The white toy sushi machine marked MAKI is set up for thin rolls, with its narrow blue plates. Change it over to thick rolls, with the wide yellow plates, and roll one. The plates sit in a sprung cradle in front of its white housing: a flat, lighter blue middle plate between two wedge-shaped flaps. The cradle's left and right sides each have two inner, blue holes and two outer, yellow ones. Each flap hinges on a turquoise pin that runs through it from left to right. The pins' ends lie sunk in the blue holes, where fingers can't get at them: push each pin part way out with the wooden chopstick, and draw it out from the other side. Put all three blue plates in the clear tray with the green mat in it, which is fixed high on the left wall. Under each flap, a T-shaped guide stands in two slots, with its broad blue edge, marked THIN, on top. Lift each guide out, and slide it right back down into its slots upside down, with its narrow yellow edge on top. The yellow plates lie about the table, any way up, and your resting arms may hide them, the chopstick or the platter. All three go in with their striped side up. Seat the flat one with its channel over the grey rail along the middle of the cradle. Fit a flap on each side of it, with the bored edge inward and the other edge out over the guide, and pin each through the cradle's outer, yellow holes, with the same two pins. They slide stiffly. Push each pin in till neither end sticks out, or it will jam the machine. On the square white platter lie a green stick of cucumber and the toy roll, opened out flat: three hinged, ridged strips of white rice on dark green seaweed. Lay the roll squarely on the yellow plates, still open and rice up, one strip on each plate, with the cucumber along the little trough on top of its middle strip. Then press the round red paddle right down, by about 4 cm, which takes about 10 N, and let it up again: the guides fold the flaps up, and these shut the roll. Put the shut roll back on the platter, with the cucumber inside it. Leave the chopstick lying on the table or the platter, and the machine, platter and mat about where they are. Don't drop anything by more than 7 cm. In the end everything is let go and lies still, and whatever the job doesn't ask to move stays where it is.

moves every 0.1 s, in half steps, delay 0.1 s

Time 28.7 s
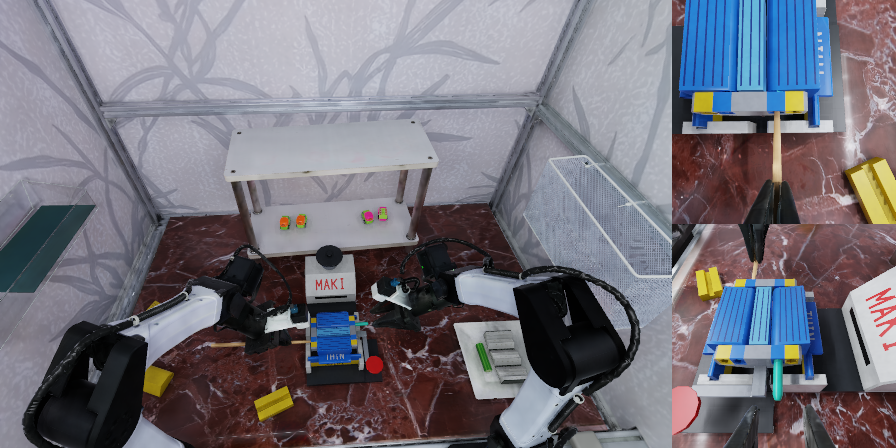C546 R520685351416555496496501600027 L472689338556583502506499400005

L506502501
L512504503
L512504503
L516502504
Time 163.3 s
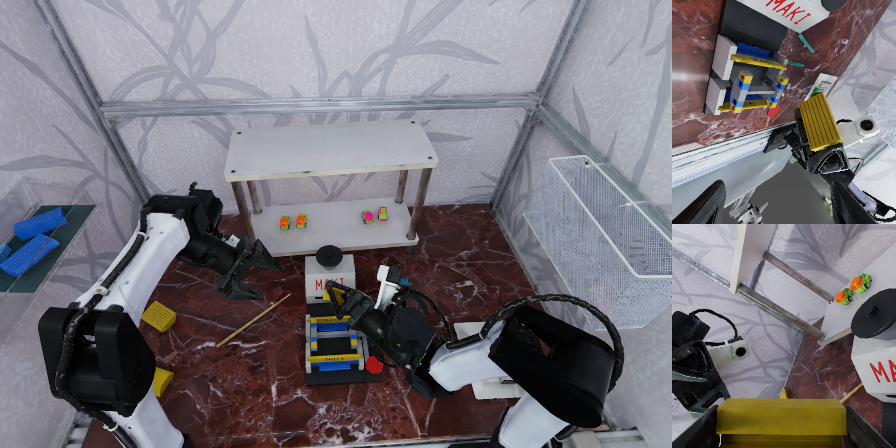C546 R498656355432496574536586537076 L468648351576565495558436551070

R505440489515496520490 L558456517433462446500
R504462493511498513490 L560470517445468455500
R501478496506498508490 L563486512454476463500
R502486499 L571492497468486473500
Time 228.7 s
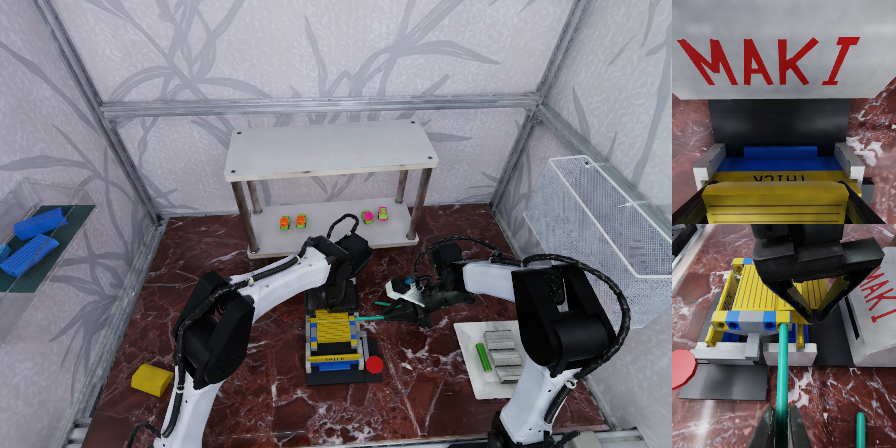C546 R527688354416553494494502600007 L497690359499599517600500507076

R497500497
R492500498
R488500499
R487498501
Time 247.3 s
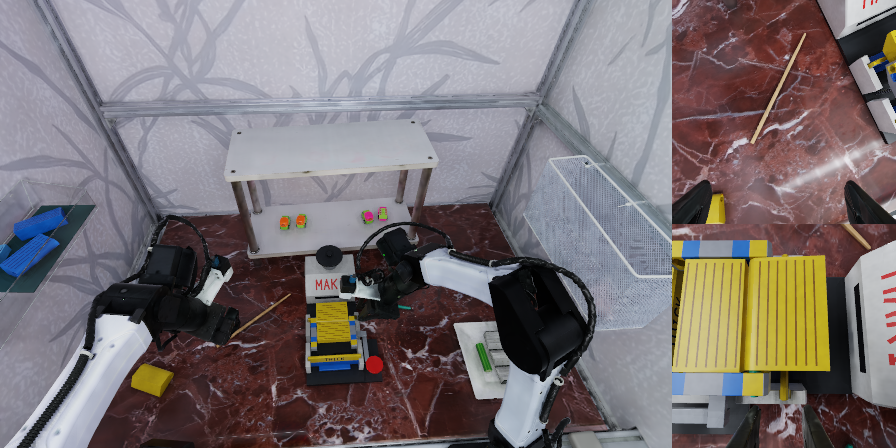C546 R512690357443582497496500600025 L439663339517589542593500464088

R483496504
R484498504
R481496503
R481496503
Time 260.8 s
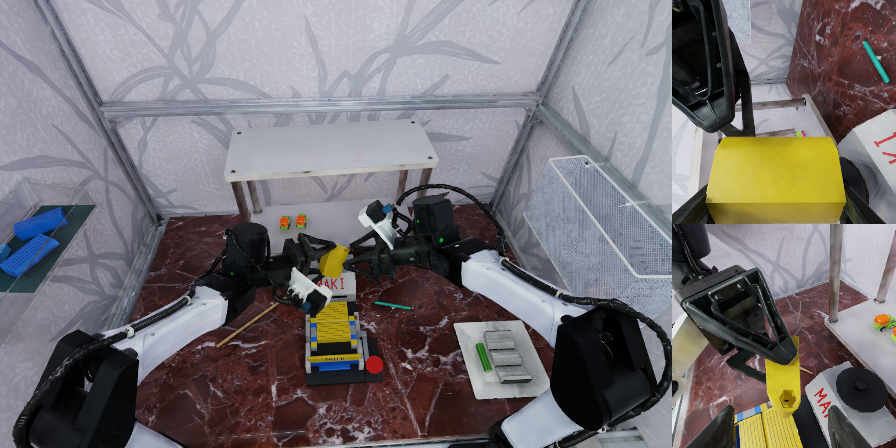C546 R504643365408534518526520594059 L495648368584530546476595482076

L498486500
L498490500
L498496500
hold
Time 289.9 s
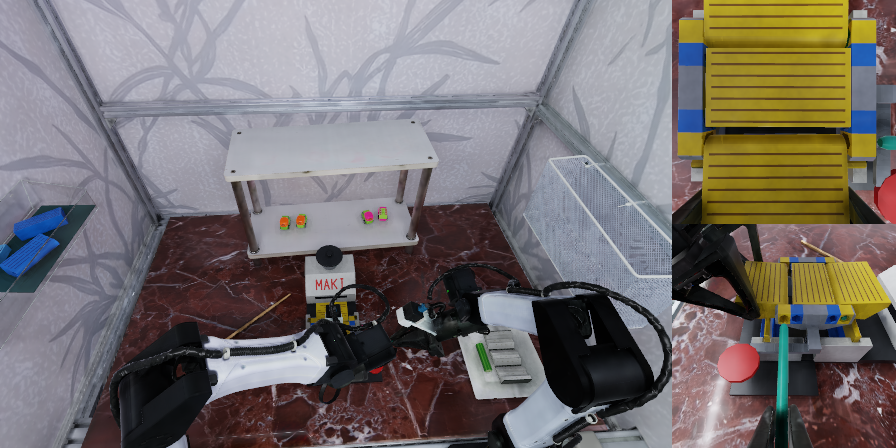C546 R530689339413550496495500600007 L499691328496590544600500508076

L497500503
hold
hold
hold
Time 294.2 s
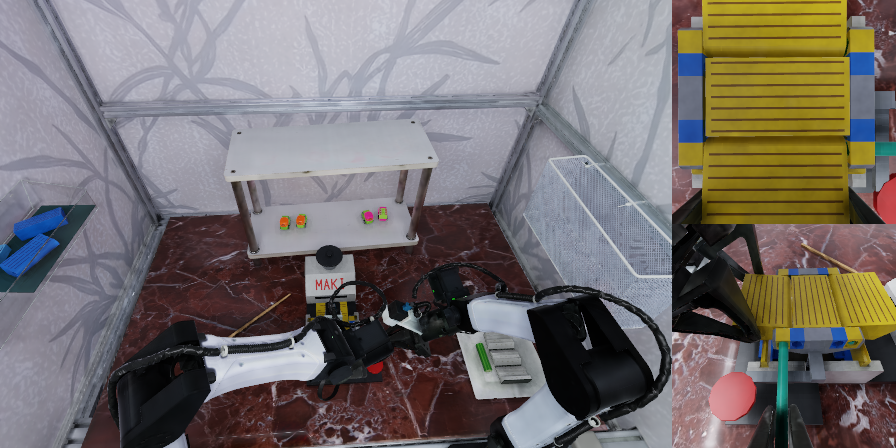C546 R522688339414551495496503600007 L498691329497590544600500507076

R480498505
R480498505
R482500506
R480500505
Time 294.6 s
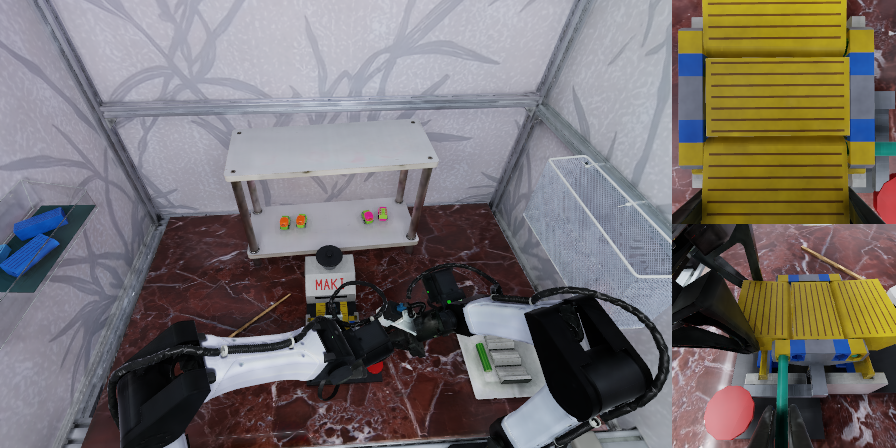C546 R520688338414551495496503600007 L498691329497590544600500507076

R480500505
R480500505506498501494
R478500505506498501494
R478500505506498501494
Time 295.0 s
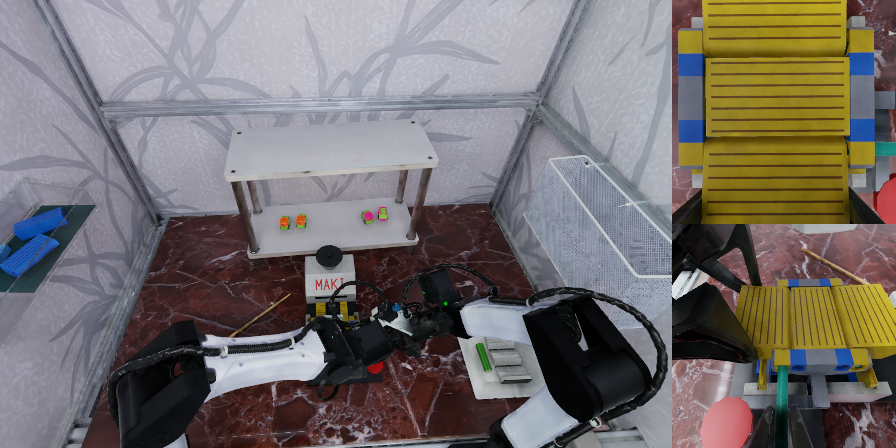C546 R518688338414551496496502600007 L498691329497590544600500507076

R478500505
R479502503
R479502501
R481504501
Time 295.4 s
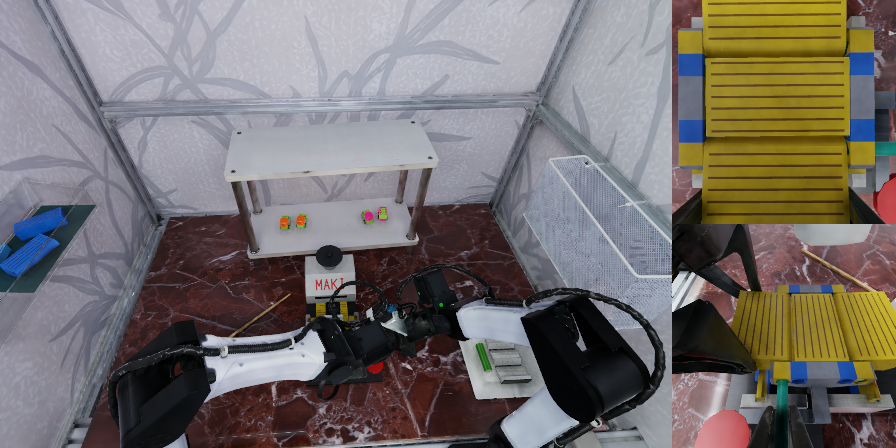C546 R515688338414551496496501600007 L498691329497590544600500507076

R485504500
R491502502
R493502502
R494504500
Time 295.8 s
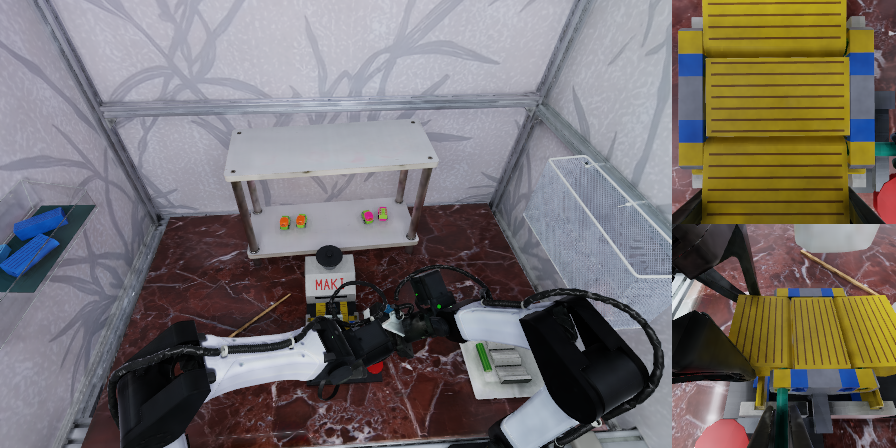C546 R514688338414551497497501600007 L498691330497590544600500507076

R494504500
R494504500
R494502500
R494502500
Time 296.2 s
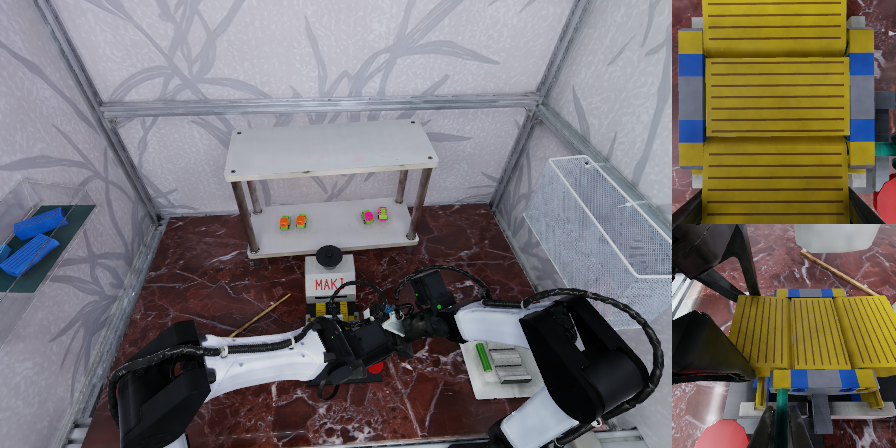C546 R514688338414551497497501600007 L498691330497590544600500507076

R495502503502496500514
R496502501502496500514
R496502501502496500511
R499498506
R498494508
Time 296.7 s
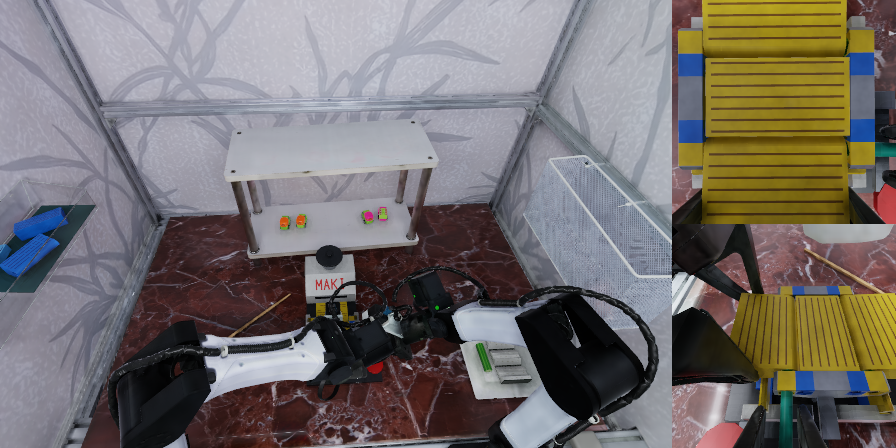C546 R513689337414551495495502600019 L498691330497590544600500507076

R499494506
R510500502502500499500
R521506499
R526508496499500496500
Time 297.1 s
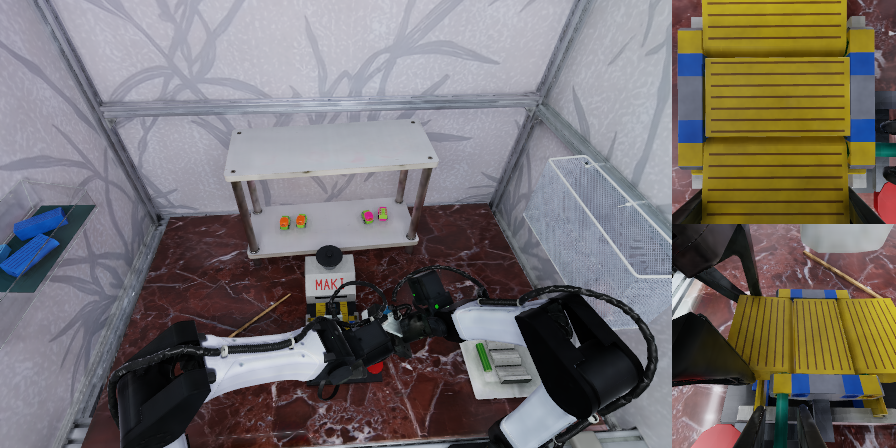C546 R513689338414551496495500600019 L498691330497590544600500507076

R527510492497498495500
R525508490495498495500
R524506494495500497500
R523502498
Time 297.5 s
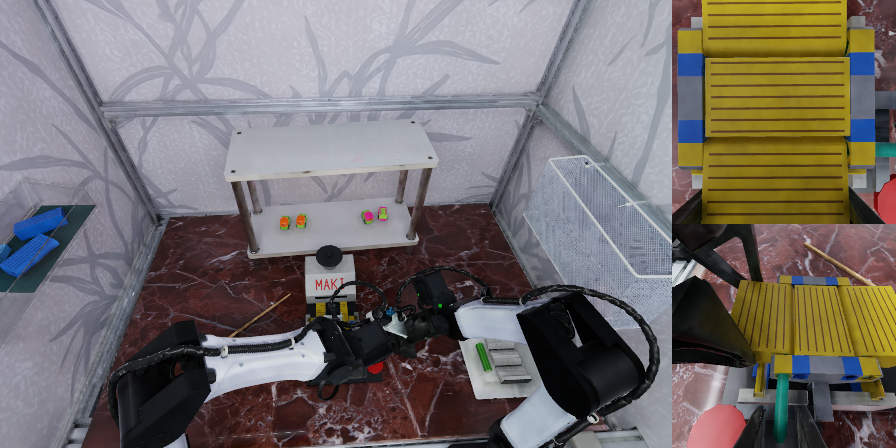C546 R516690338415553496494498600019 L498691330497590544600500507076

R521502499496502499500
R516500496
R510500494
R506500493
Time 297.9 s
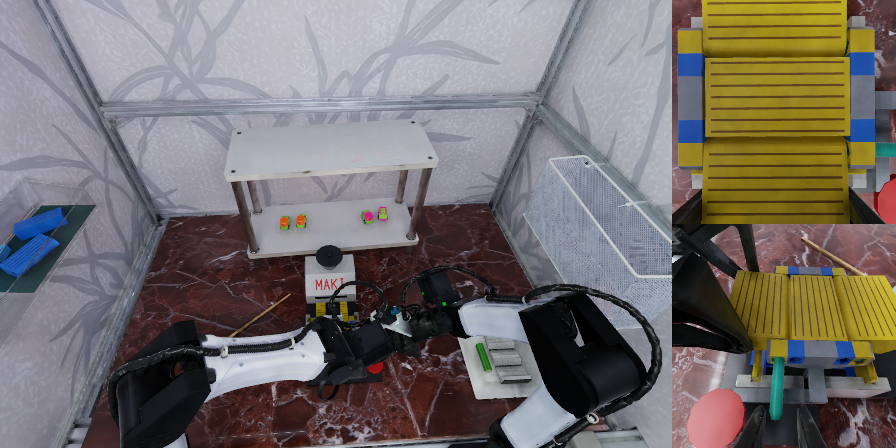C546 R518691339416554497495498600019 L498691330497590544600500507076

R504498493
R504498493
R504498493
R503498495
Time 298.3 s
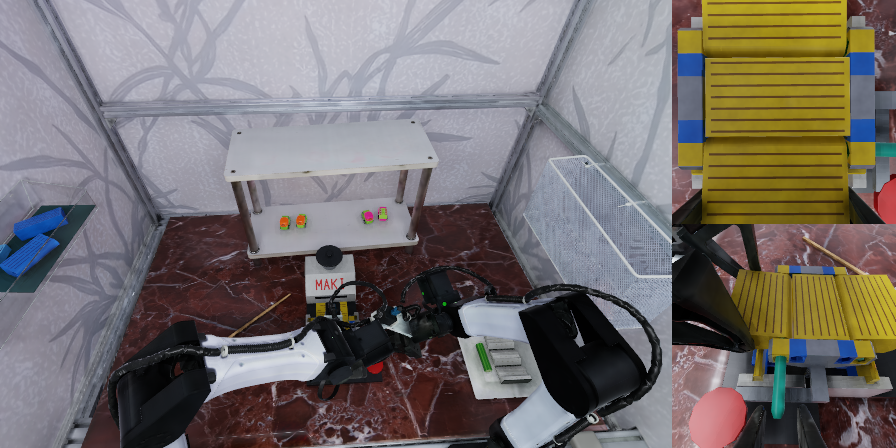C546 R519691339416554496495499600019 L498691330497590544600500507076

R503498497
R502498499
hold
hold
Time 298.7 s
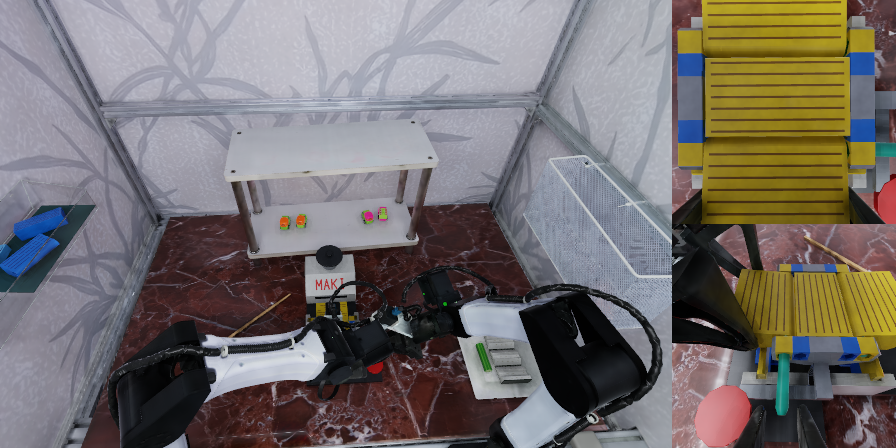C546 R519691338416554495495501600019 L498691330497590544600500507076

hold
hold
R502496500
R505494503
R506496501
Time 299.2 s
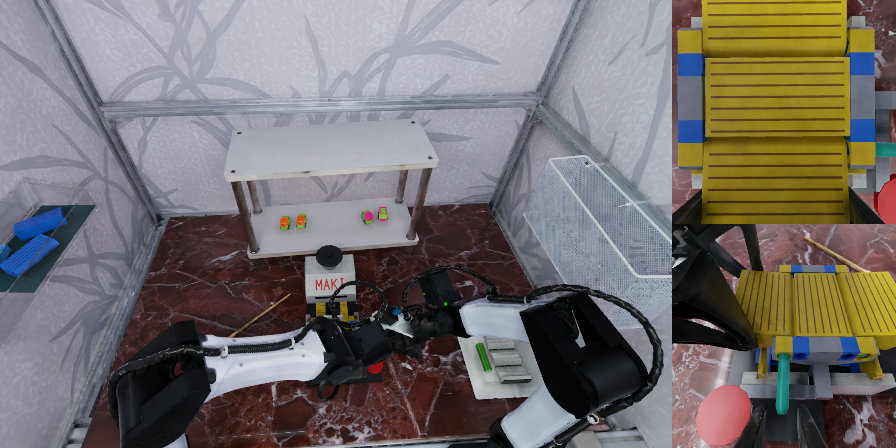C546 R519691338416554496495501600019 L498691330497590544600500507076

R502496500
R500498500
hold
hold
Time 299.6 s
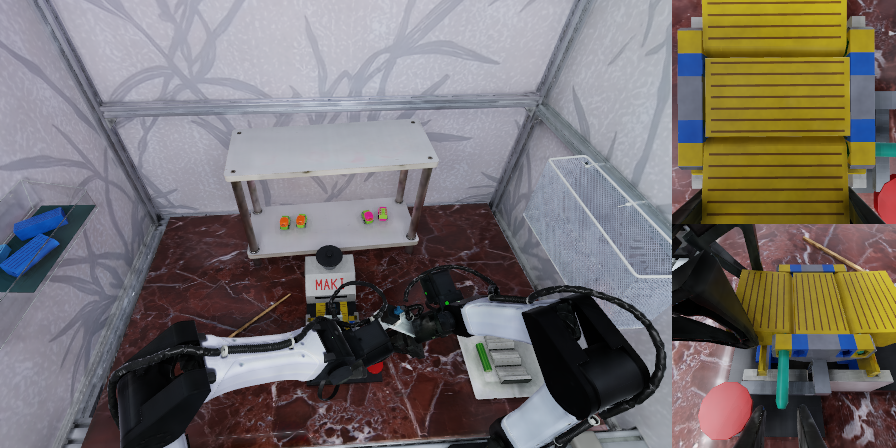C546 R520690338416554496495501600019 L498691330497590544600500507076

R498498501500500500487
R498498501500500500487
R500500502500500500494
hold
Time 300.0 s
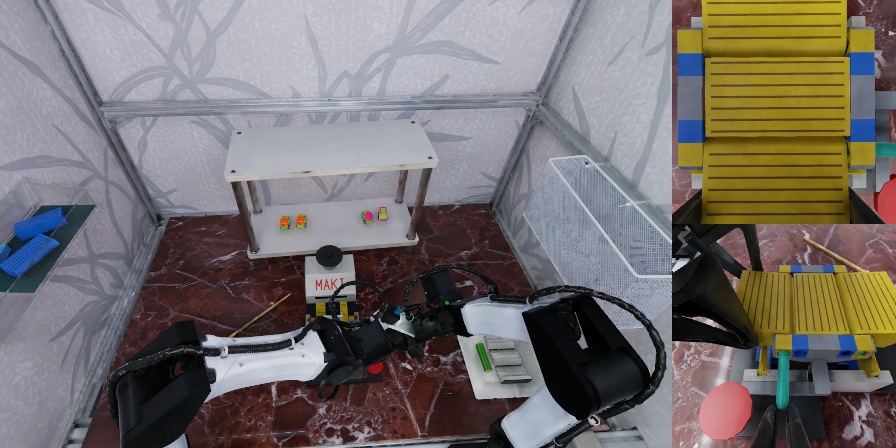C546 R520690338416554496495501600005 L498691330497590544600500507076

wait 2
R493500502
R487498503
R482498506502502500500
R485498509
R479498509
R473498508506502501500
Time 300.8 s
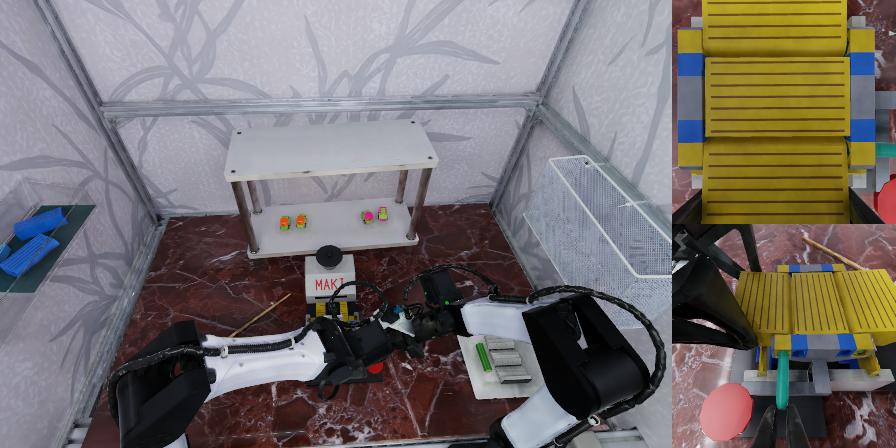C546 R520690338416554496496503600005 L498691330497590544600500507076

R469498509508500502500
R469498509508500502500
R469498509508500502500
R469498507508500502500
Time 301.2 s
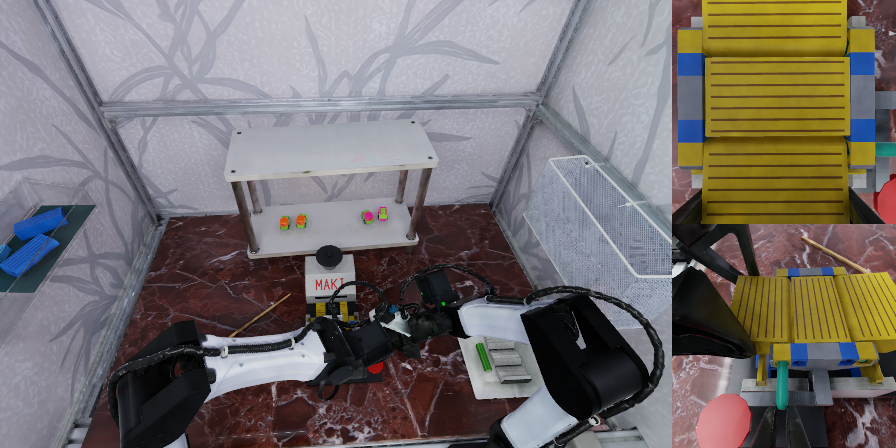C546 R518690338416554496497503600005 L498691329497590544600500507076

R467498508507500504500
R467500508507500504500
R469500507507500504500
R467500506507500504500
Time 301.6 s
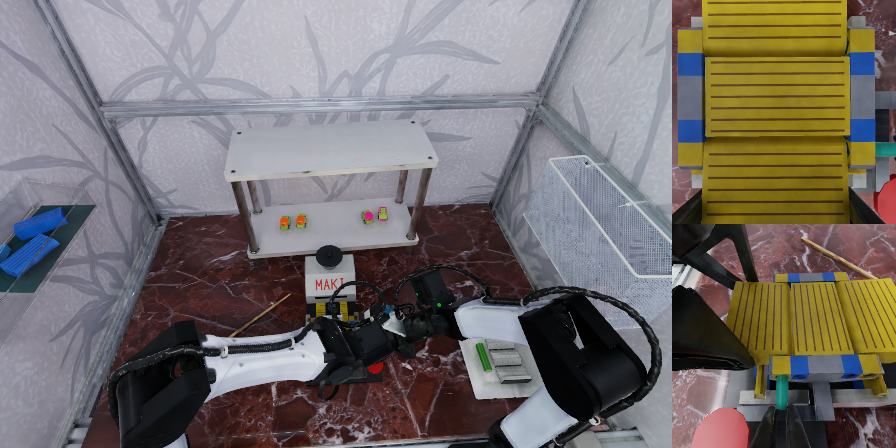C546 R515690338417555496497503600005 L498691329497590544600500507076

R467500506507498504500
R468502504505498503500
R474502506505498503500
R478502507505498503500
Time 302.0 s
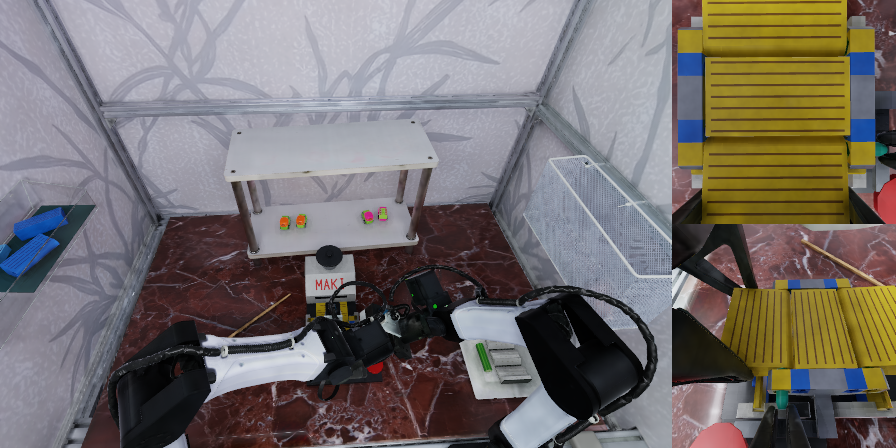C546 R513690338416555496497502600005 L498691329497590544600500507076

R482502506505500503500
R484502506
R486502507
R486502507
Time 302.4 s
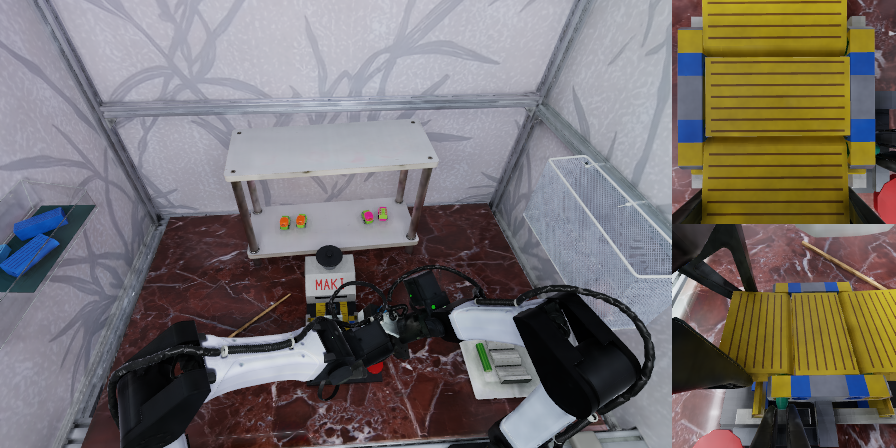C546 R512690338416555496497502600005 L498691329497590544600500507076

R488502505
R490500506
R490502506
R492500506
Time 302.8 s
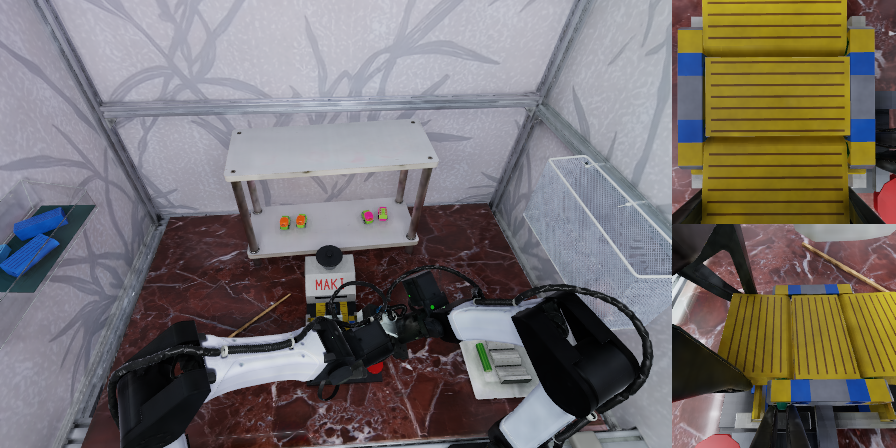C546 R511690338416554496497502600005 L498691329497590544600500507076

R492500506
R492500506
R492500506 L500500500500502502514
R492502506 L500500500500502502513
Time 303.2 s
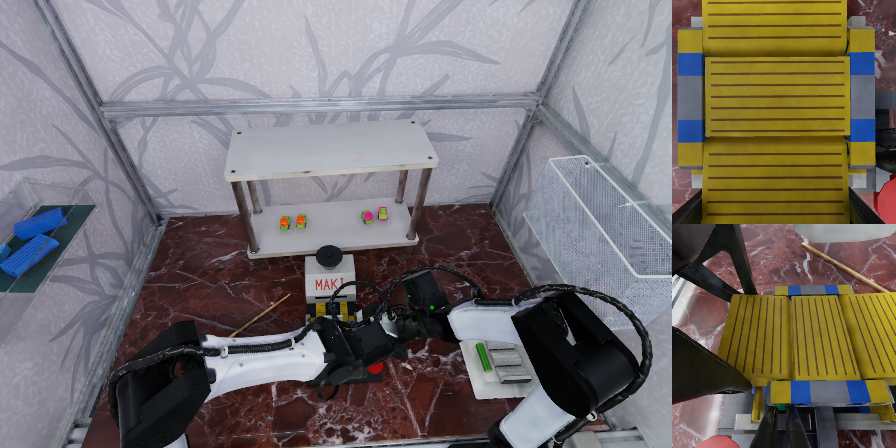C546 R511690338416554496497502600005 L498691330497590544600500507077

R494502507 L500500500500502500509
R495502505 L506502491
R495502505 L509502488494504499500
R495502505 L509500490496504499500
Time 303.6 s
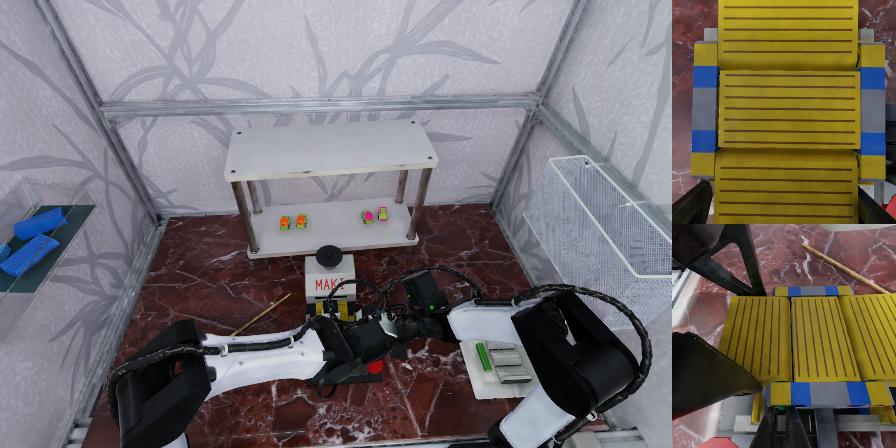C546 R511690338416554496497502600005 L497691331495589546600501509087

R495502505 L508500492
R494502507 L508500492
R495502505506500500521 L501480488494502500500
R495502505506500500521 L495460488493502504500
R513506497500498498513 L497438495496504501500
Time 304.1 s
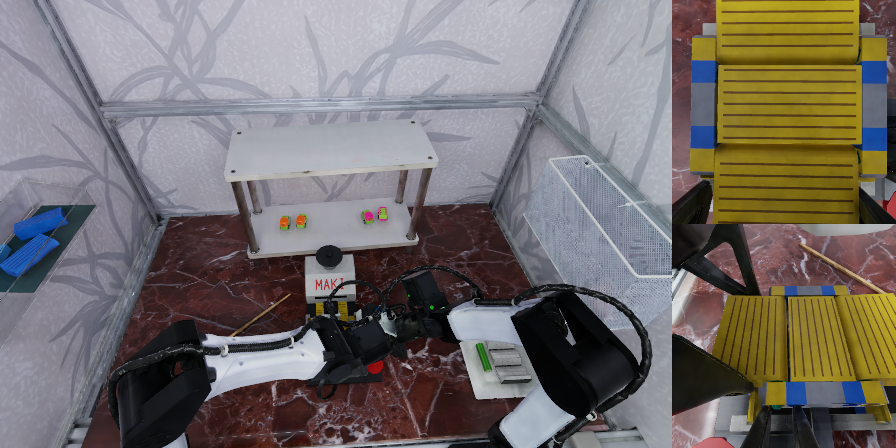C546 R511690339416554498498500600018 L497691330495589544600502508087

R529510483492494498500 L500422502500506498500
R536514480492498483500 L480428505501514496500
R543520478489502470500 L463434507503522497500
R536514478492504457500 L427440510500534498500
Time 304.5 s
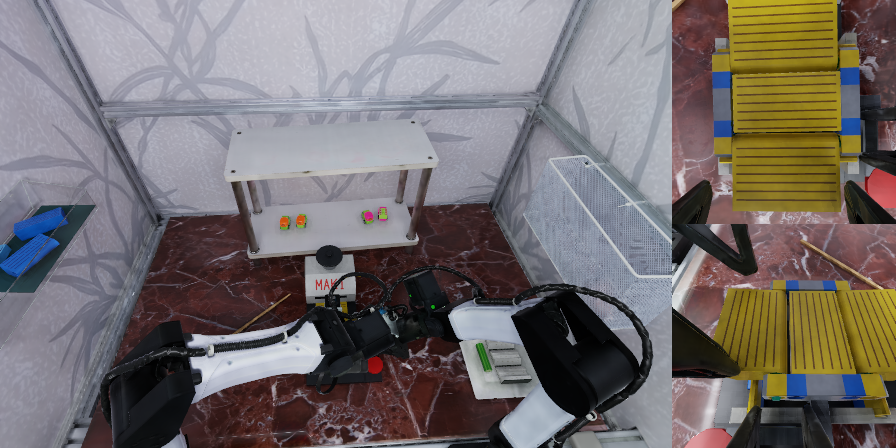C546 R512691339417556497496500600025 L496683330496590543600503504087

R534508480497504448500 L397454509499542504500
R526504478500502444500 L377456512498550501500
R529504476500502442500 L377452514500556498500
R524502479500502452500 L378450518503558495500
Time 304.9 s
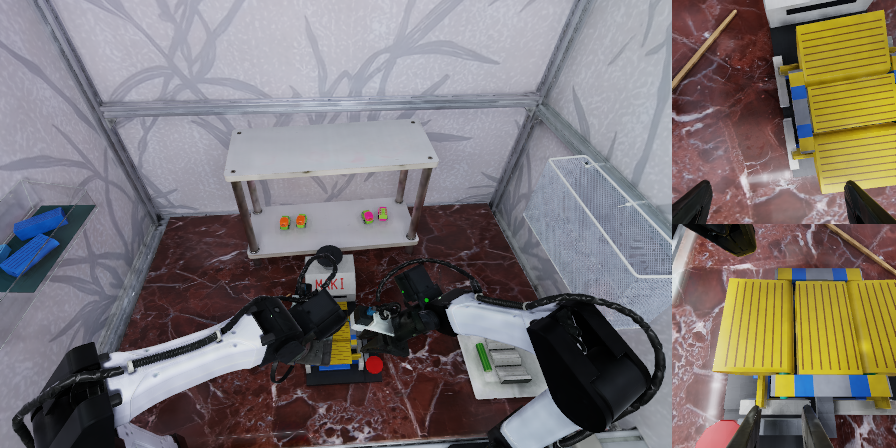C546 R513690338427568498496499600025 L480677331500591542600504491087

R518498484499502463500 L382450518506558493500
R522502487497504472500 L391456516505552495500
R525504490495504480500 L400462512505548495500
R525506492495504486500 L419470510505540497500
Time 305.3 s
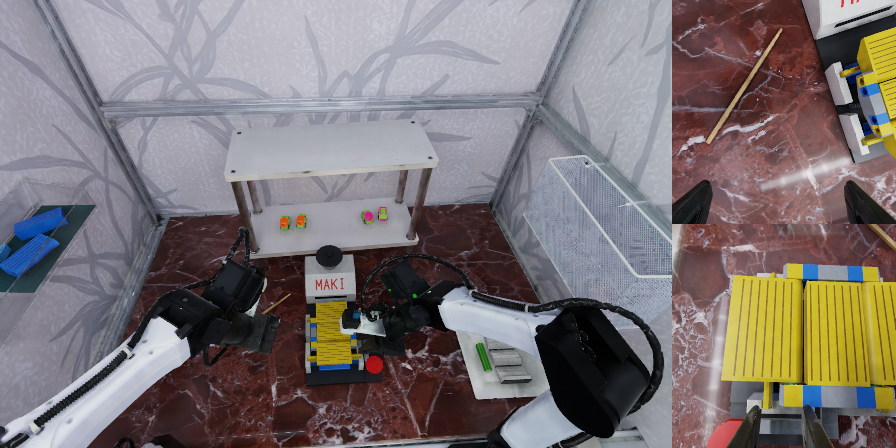C546 R512688336439579498494497600025 L454669336510590542597501475087

R525506492495504488500 L432472509505534495500
R522506493496504491500 L454470511507524496500
R522506493496504491500 L467466514510514494500
R517504496498504493500 L487464517512510495500
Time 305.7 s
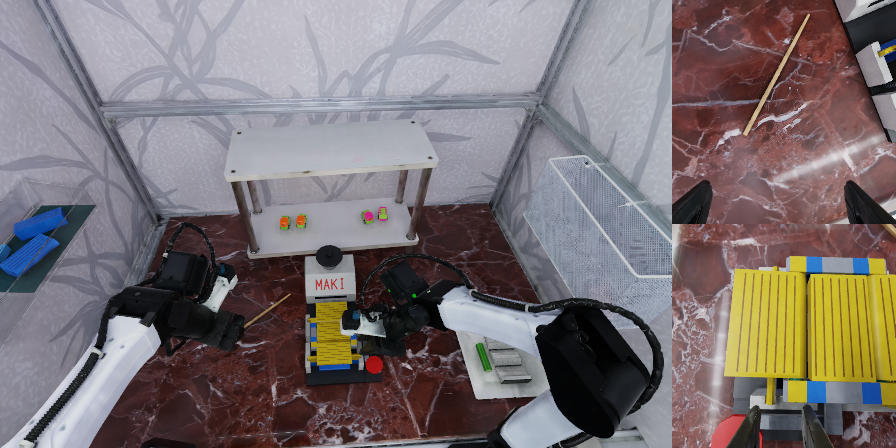C546 R513689336441581498494498600025 L439668337513592538595500468087

R513500497499502496500 L500468516512510495500
R509500498 L507474514512508495500
R505500497 L509476515512506495500
L506476516512504495500
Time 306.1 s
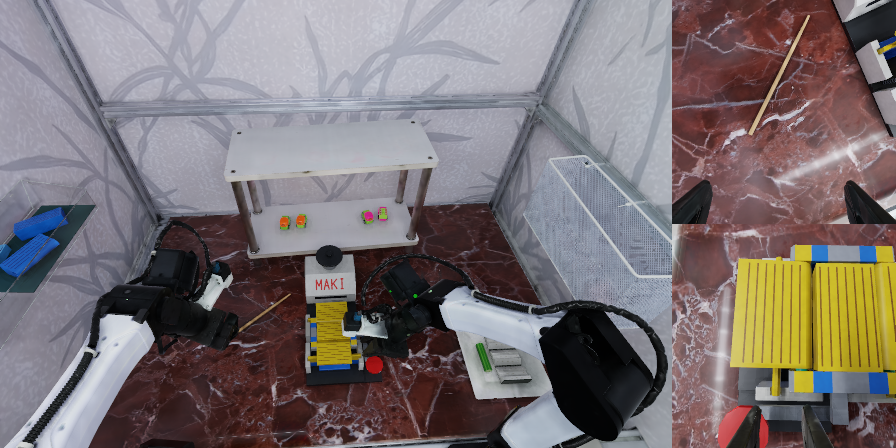C546 R514689335443582498495499600025 L438667337515591538594499465087

L506476516511504497500
L504478516511502497500
L505482514509502498500
L502488509507500498500
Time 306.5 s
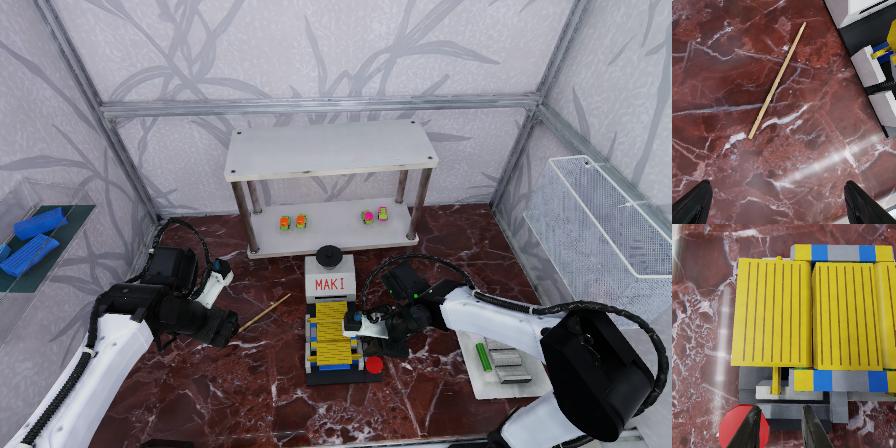C546 R514689335443582498495499600025 L438665338516591539593499464087

L502490509506500500500
L500494506
L499496504
hold
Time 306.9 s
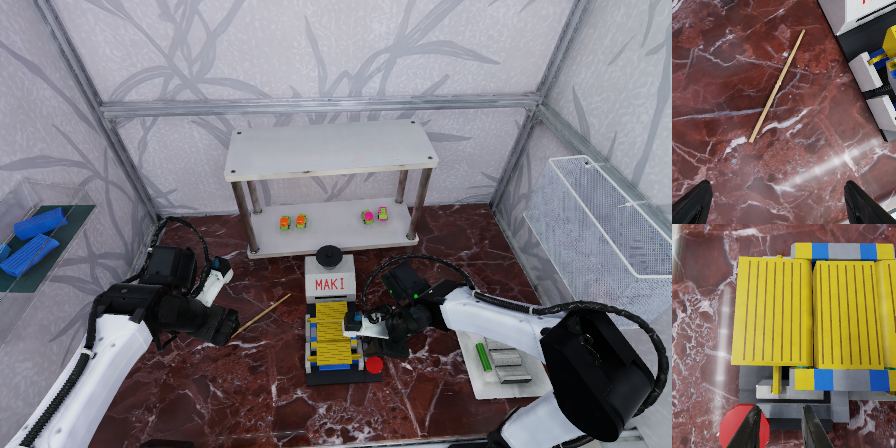C546 R514689335443582498495499600025 L438664339517590541593499463087

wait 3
R493500502
R489498503
R483498502
R481498503
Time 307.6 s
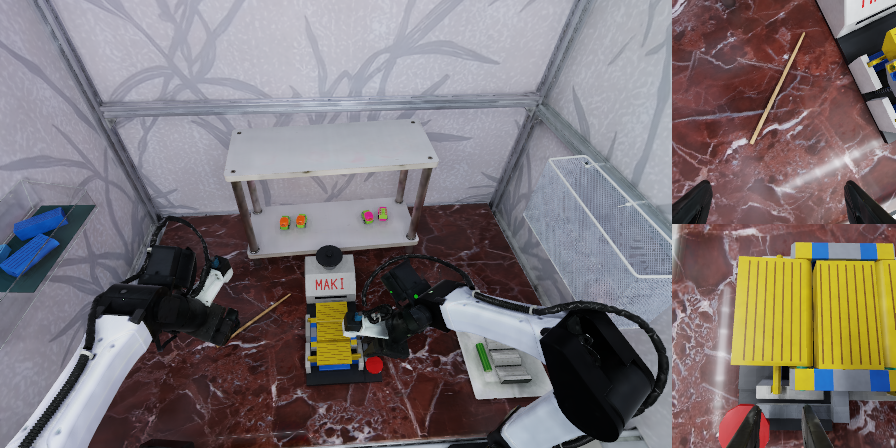C546 R514689335443582498495499600025 L438664339517589542593499463087

R478498505
R476498506
R473498508
R473498508
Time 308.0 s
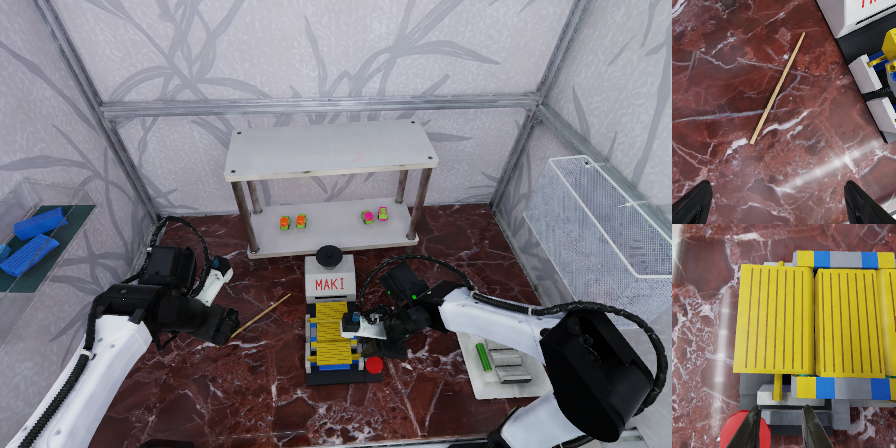C546 R513689334443582498494499600025 L438664339517589542593499463087

R478500507
R483500508
R483500508
R484500506
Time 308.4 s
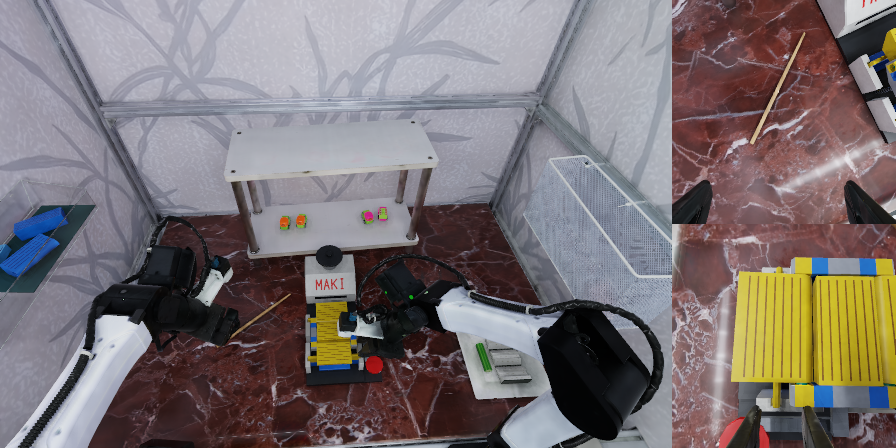C546 R512688335443582498495499600025 L438664339517589542593499463087

R484500506
R484500506
R484498506
R485496502
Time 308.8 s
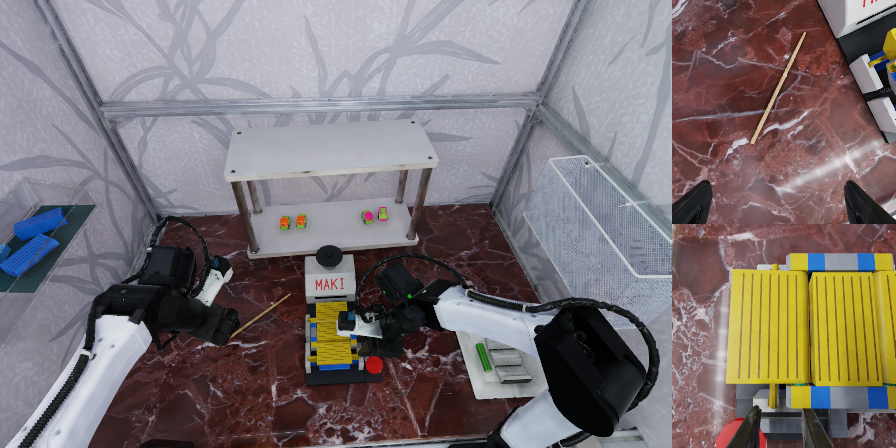C546 R512689335444583498496499600025 L438664339517589542593499463087

R500496502
R510498502501496502500
R518498501
R523500500
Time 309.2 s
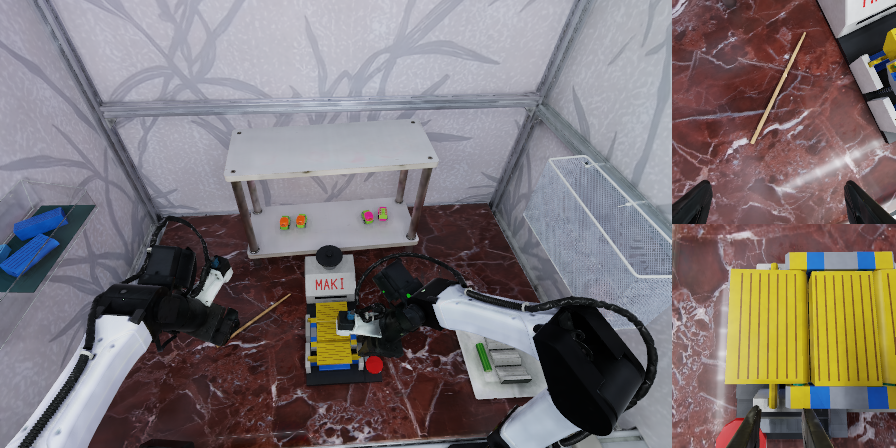C546 R512689335445583498496500600025 L438664339517589542593499463087

R521500497
R525500492
R528502488
R530502487498500501500
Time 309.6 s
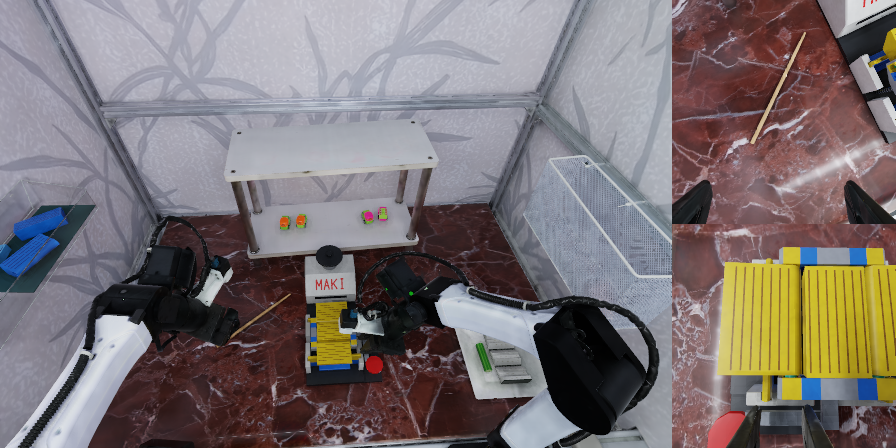C546 R513689337444583499496499600025 L438664339517589542593499463087

R533502486
R529500485
R522500485
R518502484
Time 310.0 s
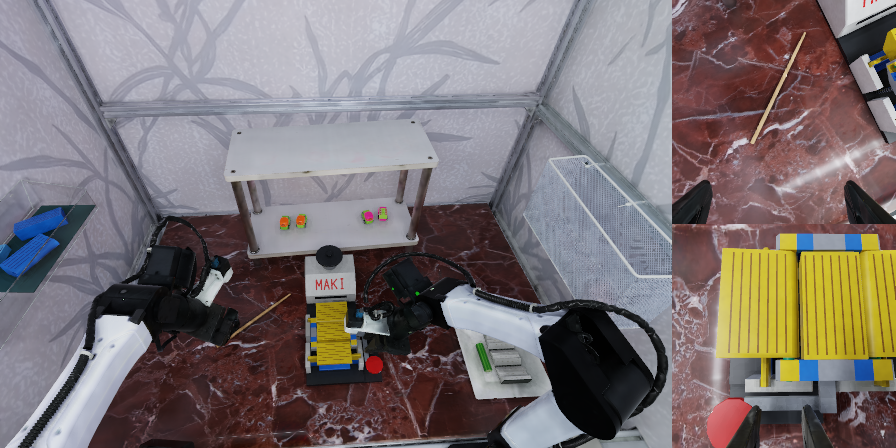C546 R516689337444583500497498600025 L438664339517589542593499463087

R517504484
R517504484
R515502483
R515502483
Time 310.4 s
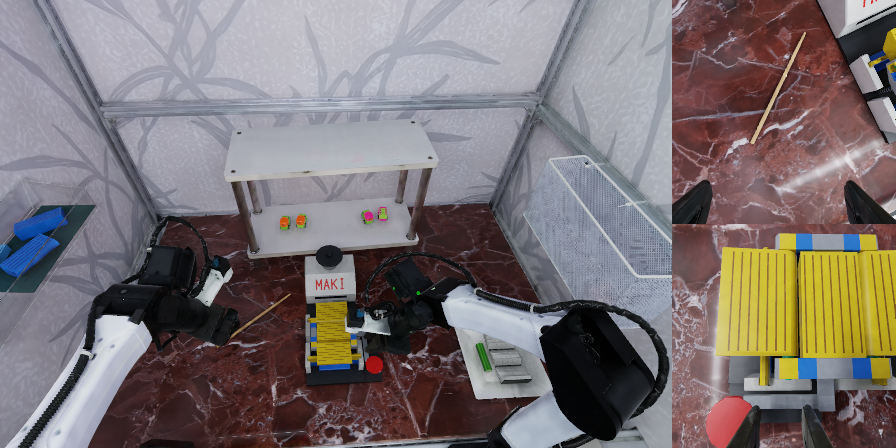C546 R516689337444583500497498600025 L438664339517589542593499463087

R512502485
R509500490
R504502493
R502502499
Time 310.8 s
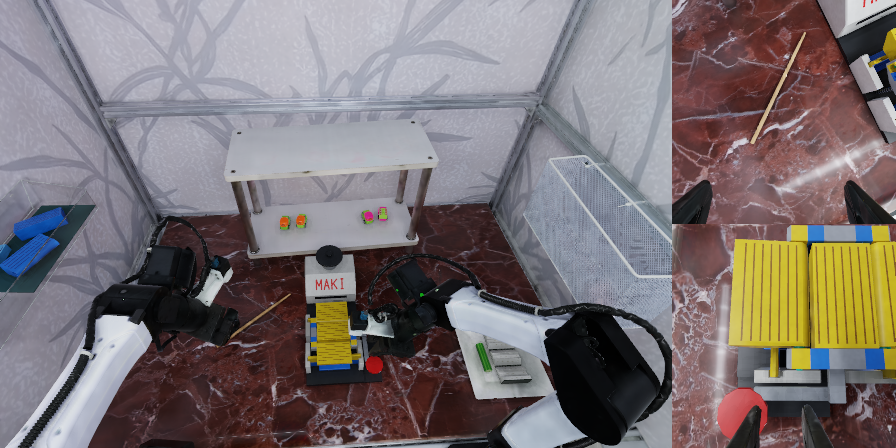C546 R518689335444583498496499600025 L438664339517589542593499463087

R500500500
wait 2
R494500500
R487500501
R483500502
R481500503
R476500504
R473500508
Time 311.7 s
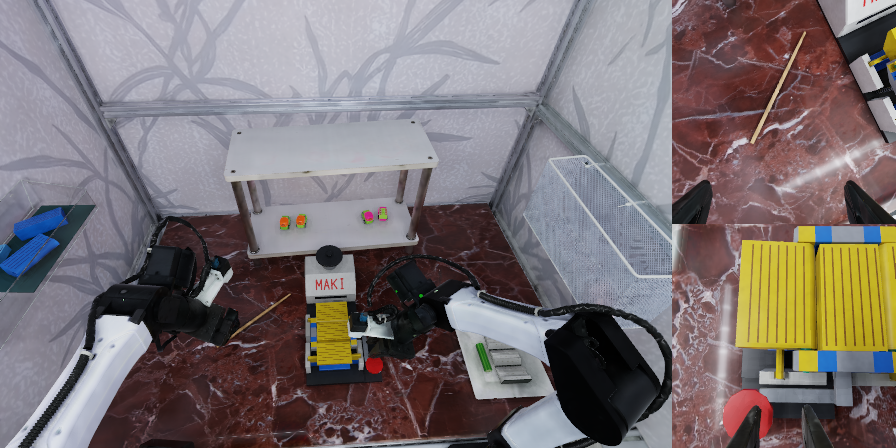C546 R517689334444583497495500600025 L438664339517589542593499463087

R472500512
R472500513
R471500517
R471500517502506499500
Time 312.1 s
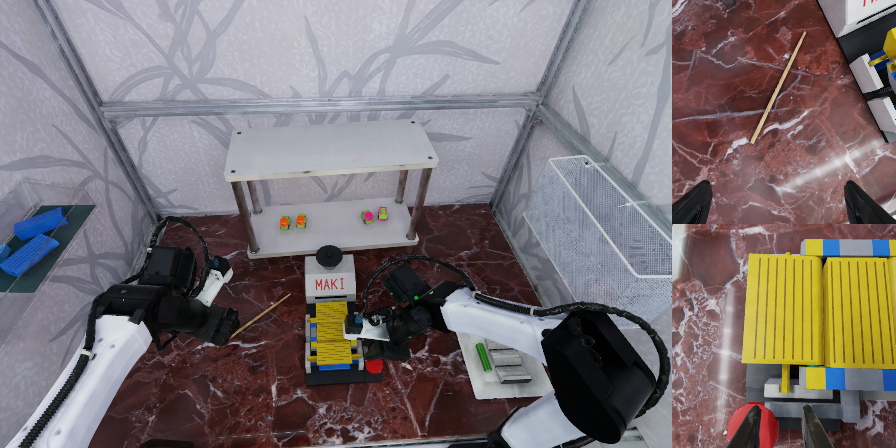C546 R515689333444582496494501600025 L438664339517589542593499463087

R471500517503506497500
R473500518505506497500
R479500519505506497500
R483502518504506499500
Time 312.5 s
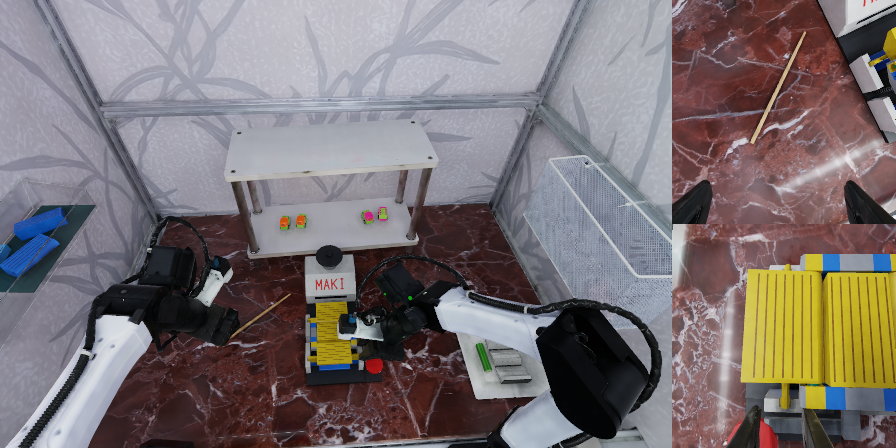C546 R512689333444583495494502600025 L438664339517589542593499463087

R483500518
R483500518
R483498516
R483498516
